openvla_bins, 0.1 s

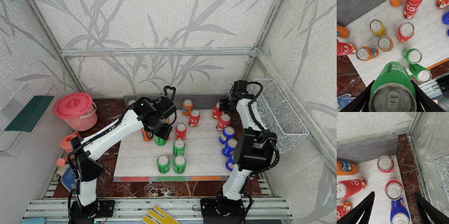R 345 -21 902, 13 13 98, 98 15 -15, 80. L -37 97 755, 13 38 92, 90 35 -27, 65. Camera 877, -1 -64 -77

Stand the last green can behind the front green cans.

128 129 129 127 128 128 217 128 130 130 128 127 129 134
